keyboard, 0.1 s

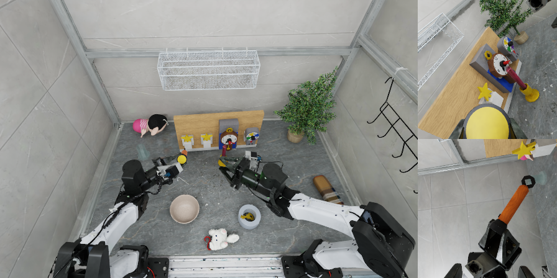R 39 632 416, -83 2 55, -7 99 -15, 47. L -114 646 448, 76 6 65, 43 70 -57, 38. Camera 879, -1 76 65, 100 1 0

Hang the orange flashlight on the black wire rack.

R> x1 L> d18 s8 i5 e2 j1 x11
